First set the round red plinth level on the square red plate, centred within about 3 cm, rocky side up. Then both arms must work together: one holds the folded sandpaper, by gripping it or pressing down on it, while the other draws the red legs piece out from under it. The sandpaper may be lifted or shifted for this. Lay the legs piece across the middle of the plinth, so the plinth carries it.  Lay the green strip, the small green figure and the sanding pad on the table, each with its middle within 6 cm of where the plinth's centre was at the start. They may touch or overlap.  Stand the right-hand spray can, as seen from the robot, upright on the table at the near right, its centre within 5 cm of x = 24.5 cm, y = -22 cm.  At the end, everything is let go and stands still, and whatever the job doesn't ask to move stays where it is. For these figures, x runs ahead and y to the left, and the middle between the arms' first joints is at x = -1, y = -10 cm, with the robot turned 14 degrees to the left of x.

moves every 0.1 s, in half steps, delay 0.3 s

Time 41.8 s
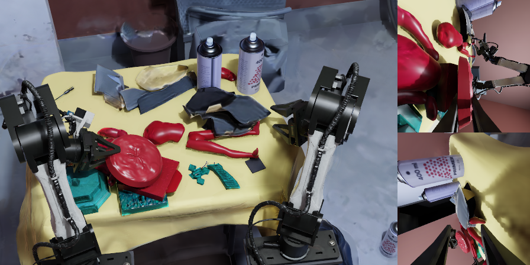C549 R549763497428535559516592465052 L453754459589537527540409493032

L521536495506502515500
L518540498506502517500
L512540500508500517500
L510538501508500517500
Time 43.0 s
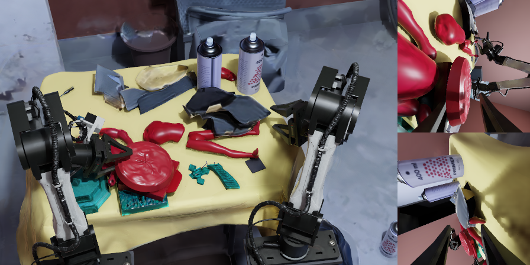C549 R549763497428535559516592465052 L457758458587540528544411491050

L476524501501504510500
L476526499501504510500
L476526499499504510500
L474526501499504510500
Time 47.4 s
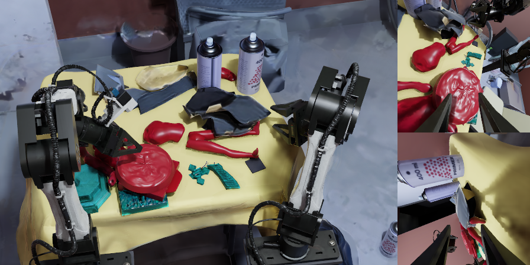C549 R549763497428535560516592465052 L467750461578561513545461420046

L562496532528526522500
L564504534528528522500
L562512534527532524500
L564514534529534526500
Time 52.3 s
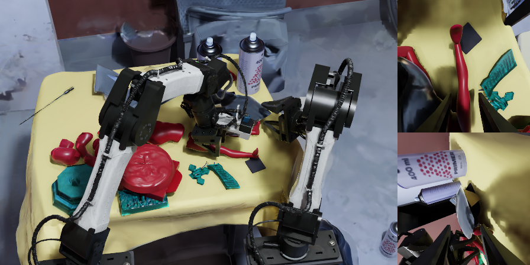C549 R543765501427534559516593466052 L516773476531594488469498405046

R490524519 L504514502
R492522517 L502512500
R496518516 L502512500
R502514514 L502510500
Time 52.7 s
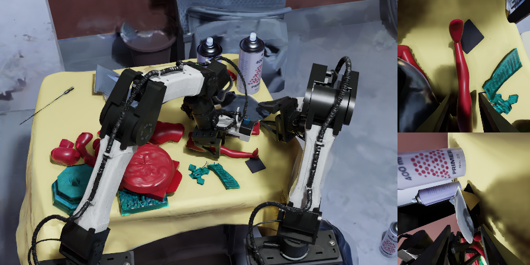C549 R541766502427534559516592465052 L516775476531594488469499405046

R502514512 L502506500
R503514510 L502502500
R503514510
R501512510
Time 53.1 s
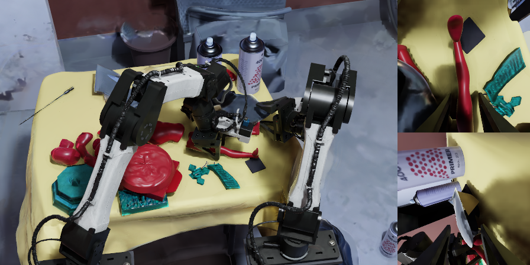C549 R540766503427535559515592465052 L516776476532594489468500405046

R501504508
R501498508
R501496506
R501496506
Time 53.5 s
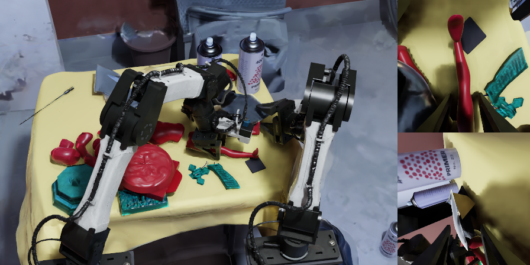C549 R540769503428535559515592464052 L516776476532594489468500405046

hold
hold
hold
hold
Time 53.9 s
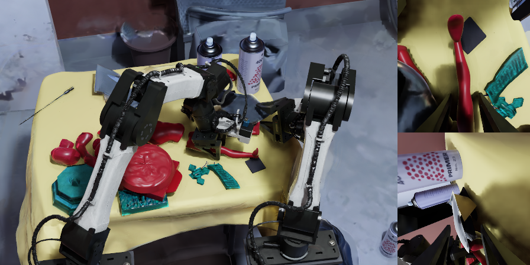C549 R540768504428535560516592465052 L516776476532594489468500405046

hold
R500500498500500500495 L500500500500500500495
R500500498500500500495 L500500500500500500495
R500502498500500500490 L500498500500500500490
R500502498500500500490 L500500500500500500490
R500502498500500500490 L500500500500500500490
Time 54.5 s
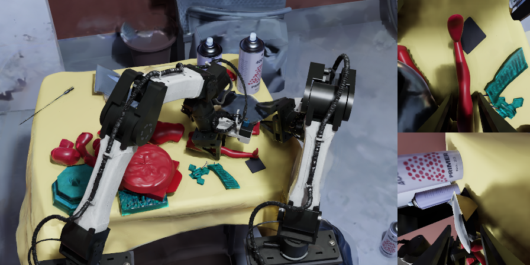C549 R540768504428535560516592465048 L516776476532594489468500405041

R500500498500500500490 L500498500500500500490
R500500498500500500490 L500498500500500500490
R500500498500500500490 L500500500500500500490
R500500498500500500490 L500500500500500500490
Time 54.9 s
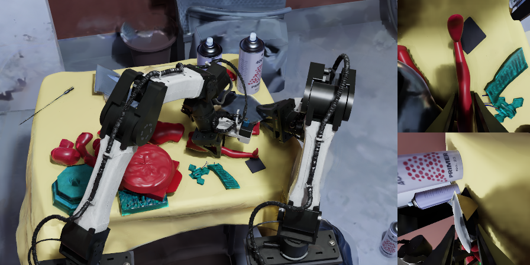C549 R540768504428535560516592465032 L516776476532594489468500405026

R500500498500500500490 L500500500500500500495
R500500498500500500490 L500500500500500500495
R500500498500500500492 L500500500500500500495
R498502498500500500493 L500500500500500500505
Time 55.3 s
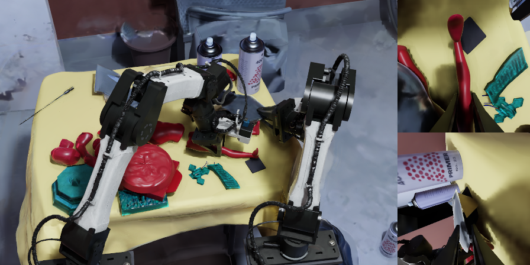C549 R540768504428535560516592465017 L516776476532594489468500405024

R499504496498500502494
R499506494496500501495
R499510492494500499495
R499514492492500499495
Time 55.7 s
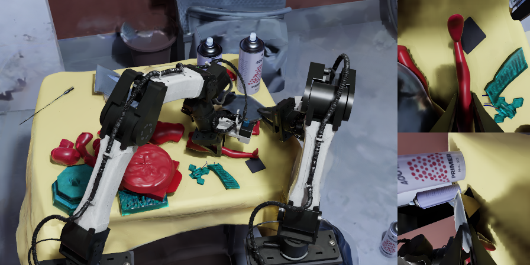C549 R540767505428533561516593468009 L516776476532594489468500405024

R499514492492500499495
R499498492494500499505
R499484492494500499500
R499470492494500499500
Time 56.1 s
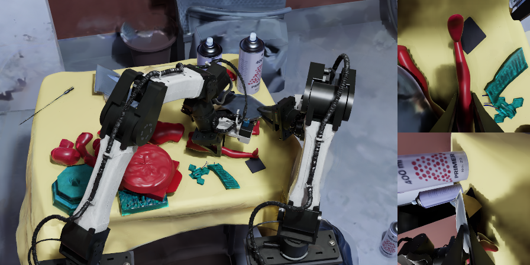C549 R540766505427532561516594469007 L516776476532594489468500405024

R501462494
R500460498
R502462502
R501466504
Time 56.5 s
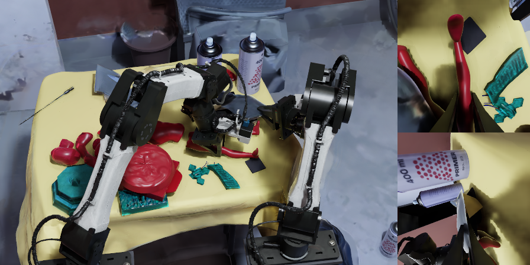C549 R540764504427534560515593466007 L516776476532594489468500405024

R503456508 L500490500
R501444508 L500482500
R501448508 L500482500
R501456508 L500482500
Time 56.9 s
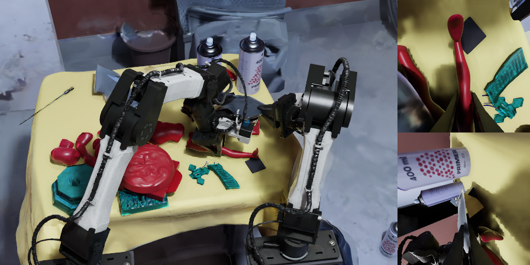C549 R540762503428536559516592464007 L516776476532594489468500405024

R499466508 L500482502
R499466510 L500482502
R499466510 L500482502
R501466510506498503500 L500482502
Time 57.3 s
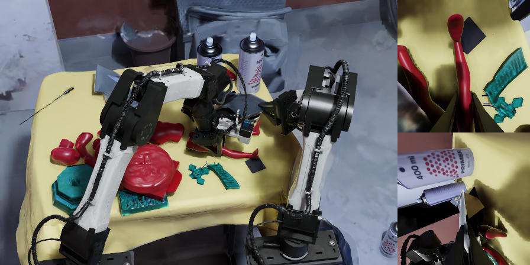C549 R540760503428537559517592464006 L516776476532594489468500405024

R499470508 L500482502
R499474508 L501484504
R499480506506498503500 L503484506
R499486506 L503486506
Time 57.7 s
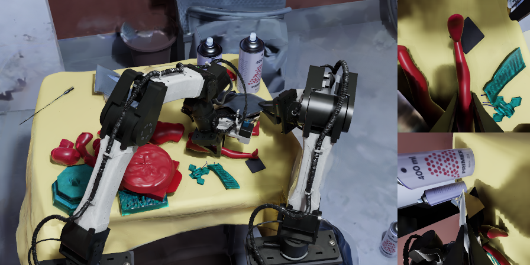C549 R540758503428537559517591463006 L516776476531594488468499405024

R499488504506498503505 L503490506
R498490504 L503492506
R498490504 L503492504
R498490504 L503492506
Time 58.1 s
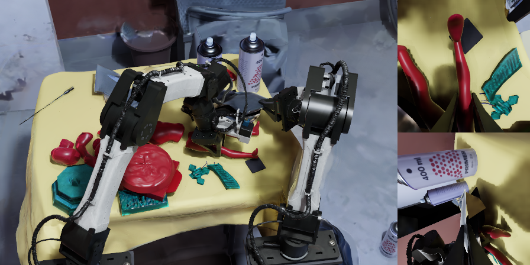C549 R540757504428537559516592463005 L516775476531594488468498405024

R499492504 L503492504
R500494502 L503492504
R500496502 L503492504
L503494504
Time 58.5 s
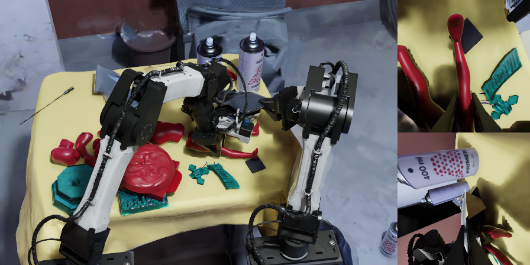C549 R540757504428535559516592464005 L516775476531594488468498405024

L503494504
L501496504
L501498504
L501498504
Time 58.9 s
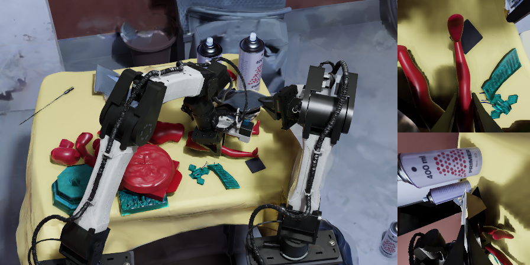C549 R540756504427534559515593466005 L516775476531594488468499405024

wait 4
L501488494
L498476484
L494474465
L491482444
L485498424493500505500
L482510417491500507500
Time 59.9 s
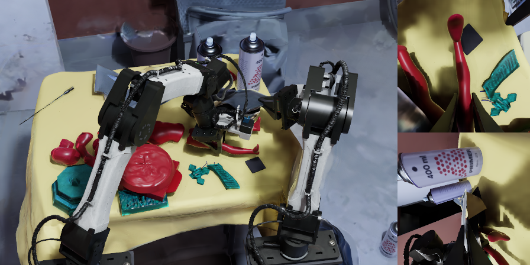C549 R540756504427534559515593466005 L516771477533594491468502405024

R504504501 L480492417489498507500
R506506503499504496500 L479468409487500506500
R507508505499506494500 L478434421487496504500
R509510507499506492500 L473412430485494504500
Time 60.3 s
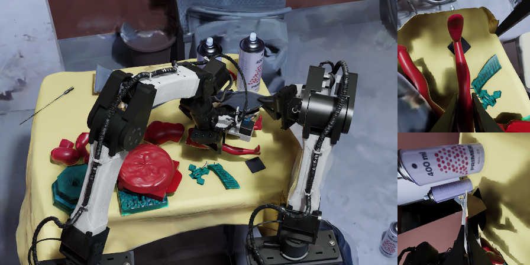C549 R539755503425532557514593466005 L515766469534594494468506406024

R513514508499508490500 L467428443485478506500
R517518510500508488500 L466450451485466504500
R513516508499508490500 L472466468492454501500
R510512503501504494500 L469486476492448501500
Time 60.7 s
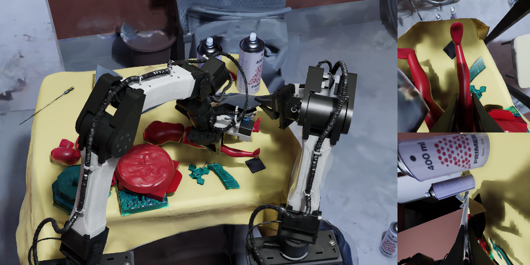C549 R538754503423531556513593466006 L513756463533594495472504404024

R508510503501504494500 L461496487494440503500
R504506501 L460500499496436503500
R499500496 L460504511499432504500
R485494490499492510500 L461510519503432504500
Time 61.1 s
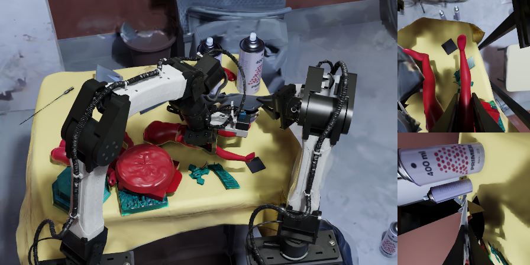C549 R539755504427534559516592465006 L510751458534594498487502401024

R481492488498490512500 L457516525503430504500
R479492487498490514500 L452522526503430506500
R481492488498490514500 L449526522501430508500
R481492488498490514500 L449528520499430510500
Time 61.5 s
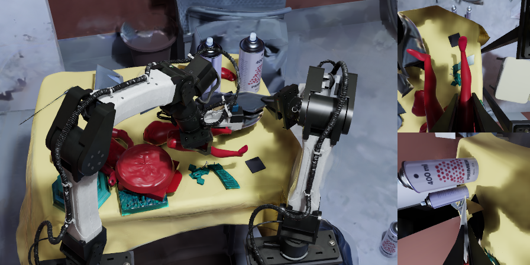C549 R542757506432538563520592465005 L506747457535593508518502402024

R485494490497492510500 L452526516499432508500
R491494493497496508500 L446526513499430510500
R495496495497498506500 L440530513498428512500
R496498498 L438530510498430514500
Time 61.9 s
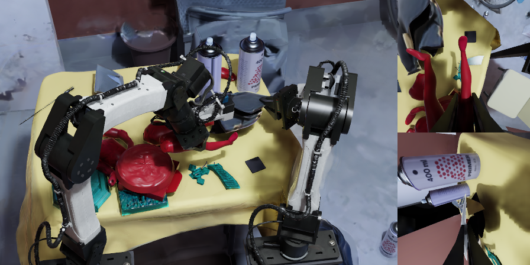C549 R541756505429536560518592466005 L502746459533593518545502411024

L444528509499432510500
L447524507499432508500
L447524505499434508500
L447524505499434510500
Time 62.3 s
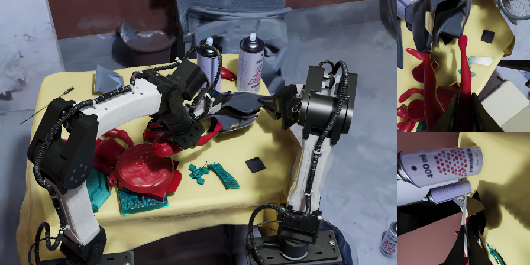C549 R540756504427534559516593465005 L496746460523593527570504428024

L445526503499434510500
L442528499497434512500
L440528494497434512500
L438528492495434511500
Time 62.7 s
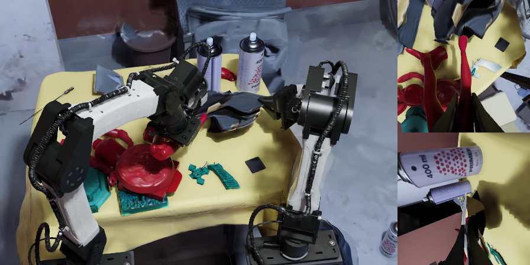C549 R540756504427534559515592465005 L491745463515593534587504452024

L437526492494434513500
L437524492496434514500
L438522494496434514500
L440520496496434514500
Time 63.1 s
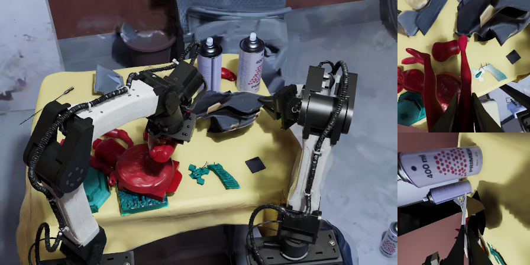C549 R540756504427534559515592465005 L487745463507593537597503475024

L446522499496434514500
L449524502498434514500
L451546502496450516500
L454564500494466517500
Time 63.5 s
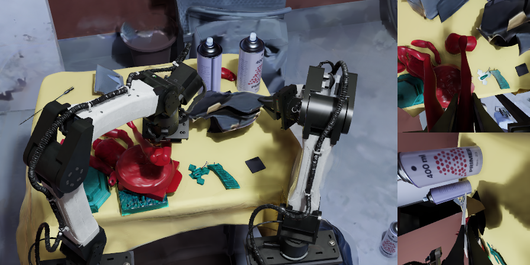C549 R540756504427534559515592465005 L481745462495593537600502507024

L458562499494480517500
L460572495492486519500
L468572498494490517500
L472572500494492515500
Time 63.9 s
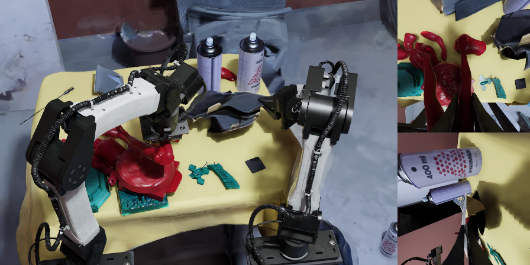C549 R540756504427535559516592465005 L479747463490593536597501524024

L472562500496492516500
L474558501496492516500
L476556499496492516500
L476558497494492517500
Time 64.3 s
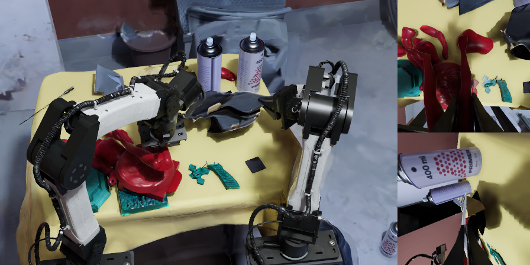C549 R540756504428535559516592465005 L478751462489593535597502525024

L476560495494494517500
L477562493494494517500
L477562491494494517500
L477558489492494515500
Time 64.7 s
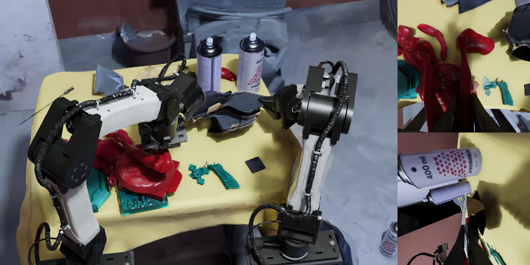C549 R540756504428535559516592465005 L478753463489593536597502526024

L477554489492494515500
L477552487490494515500
L477552487490496515500
L477552487490496515500
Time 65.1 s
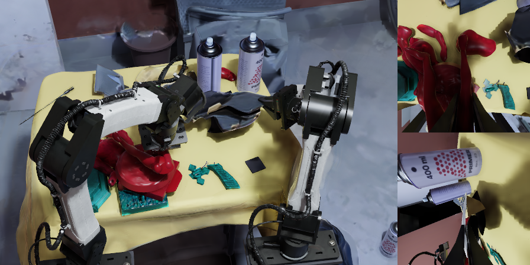C549 R540756504428535559516592465005 L478754464488592537596502527024

L477552487490496515500
L480546485490496515500
L484530486491496511500
L487514490495498505500
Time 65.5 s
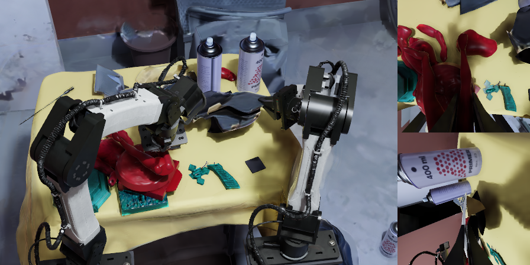C549 R540756504428535559516592465005 L477757464486592536596504528024

L491504493
L495502495
L497498496
L498498498
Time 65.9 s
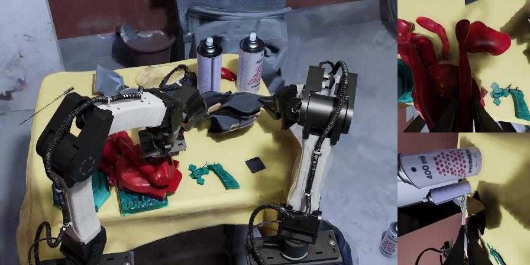C549 R540756504428535559516592465005 L476761463482592534595508529024

L498496498
L498496498
L498496498
L498496498
L498496498
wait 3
R500500500502500500540 L500496498500500500520
R500500500502500500540 L500496498500500500520
R500500500502500500522 L502496500500500500512
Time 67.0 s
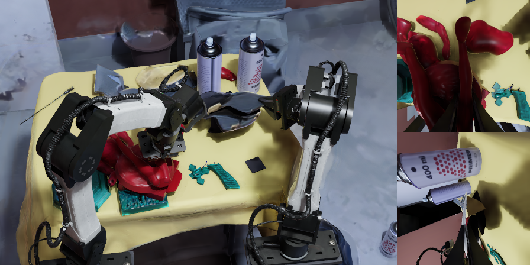C549 R540756504428535559516592465005 L475761462482592533595508529024

R500498502 L503496504
R499496504 L505496507
L505496507
R500514502 L505474507
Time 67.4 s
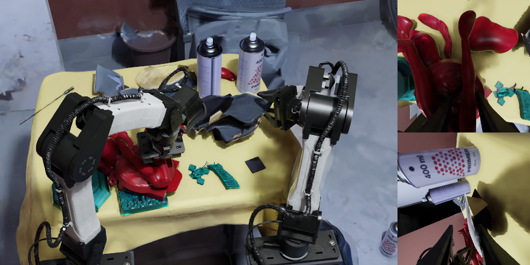C549 R540756504428535559516592465044 L475761461480593532595510529043

R500530500 L505452507
R500548500 L509434505506506497500
R500560498 L515424508511512493500
R507548495 L516442504515526492500
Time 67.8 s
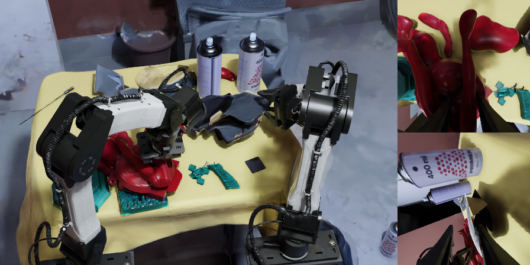C549 R540757504428534560516593467044 L474761461480593531595511529043

R515534490 L520462501517540490500
R536504474 L524478499519548490500
R553486460 L532492502522554489500
R543472463515492496500 L551490510520558488500
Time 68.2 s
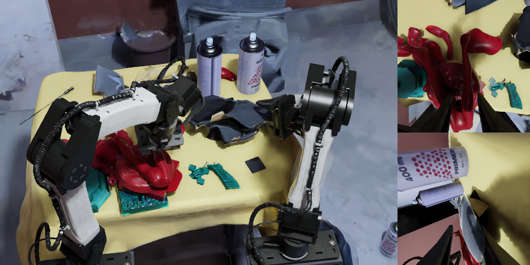C549 R540765503428535559515592464044 L475751461486591538597506522043

R520458470525488491500 L565486514520560488500
R496448485536482488500 L588482519513562490500
R487444494542482487500 L604482519509562493500
R489438507548484484500 L616484523507560495500
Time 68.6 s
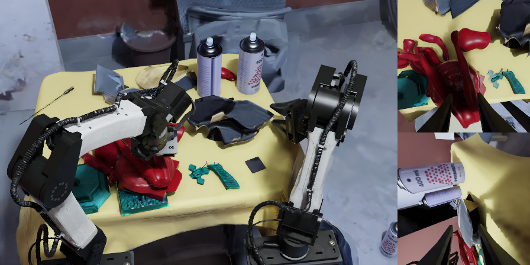C549 R549764501431534564517593468044 L476751459495590544600504502043

R492434513553484482500 L625484530504556497500
R494440513546488484500 L607484532505544495500
R494440515548488484500 L599486531505544495500
R494440517551488482500 L595490530503550494500
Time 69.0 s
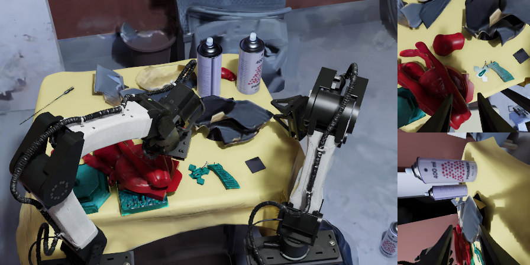C549 R549758500429527565525596487044 L489751459508590544596505471043

R494440519557486481500 L603496531502556496500
R491444521559484479500 L609502528501560496500
R489454523559484477500 L606506525501558496500
R489460525557484477500 L602508523498554498500
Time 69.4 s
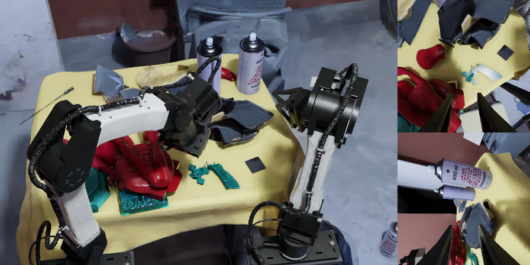C549 R550750503429518568532594508044 L499751462515591540588506453043

R492460529558486473500 L590508521496546499500
R496456534558486469500 L583512516492540501500
R496460534555488463500 L569518509489536505500
R494468533551488460500 L562522506487534506500
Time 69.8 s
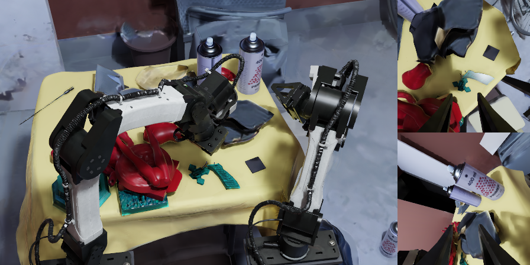C549 R549747506427509568539587531044 L511752465521592534574507434043

R494480531548488458500 L558526503485532508500
R494492531543490459500 L556528501485530508500
R495502536538490458500 L554530501485528508500
R493512539535490460500 L553532497485528508500
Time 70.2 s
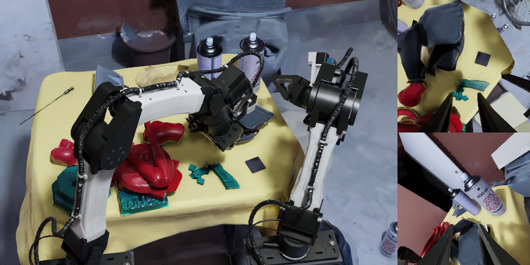C549 R549741511425504566552566554044 L519754468521594527564507424043

R494518544533490460500 L551532496485526506500
R494524544531492462500 L547534496485524506500
R494528544531492462500 L545534496485524506500
R496528546531494462500 L545536498485524506500
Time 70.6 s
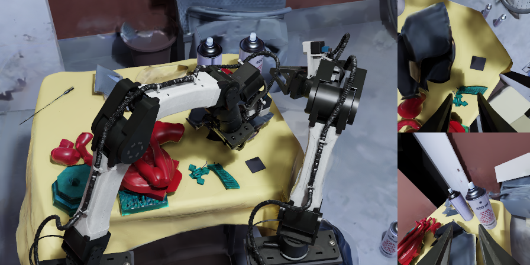C549 R549739516424506565561540568044 L526757469519596520556506417043

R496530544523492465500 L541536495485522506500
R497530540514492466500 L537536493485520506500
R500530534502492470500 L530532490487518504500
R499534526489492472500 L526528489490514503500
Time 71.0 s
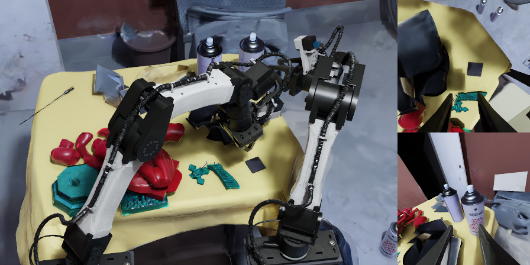C549 R548741522422509563563515576044 L531760471516598515549505413043

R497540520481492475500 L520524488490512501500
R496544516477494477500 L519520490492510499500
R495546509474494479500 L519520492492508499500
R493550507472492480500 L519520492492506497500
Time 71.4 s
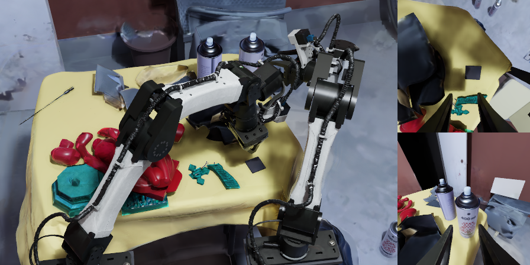C549 R549741527422517560561501579044 L533762471514598512544504410043

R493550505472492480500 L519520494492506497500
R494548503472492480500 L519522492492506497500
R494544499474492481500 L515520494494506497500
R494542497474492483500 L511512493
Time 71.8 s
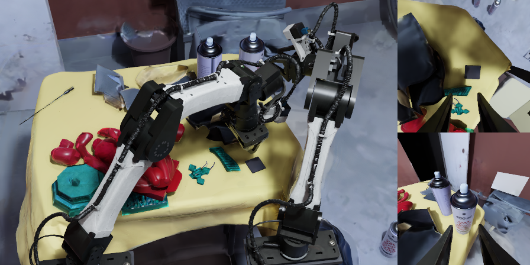C549 R550743531423529556558498581044 L533762470514598511544503410043

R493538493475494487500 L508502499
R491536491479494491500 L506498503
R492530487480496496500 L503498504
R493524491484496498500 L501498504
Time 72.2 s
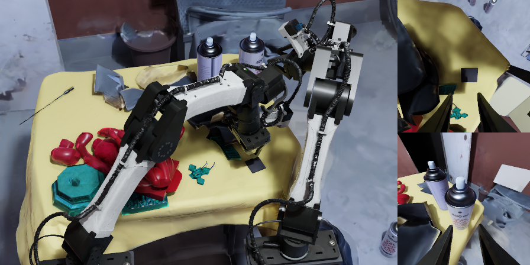C549 R550746533424539553556497583044 L535765469515599507541500409043

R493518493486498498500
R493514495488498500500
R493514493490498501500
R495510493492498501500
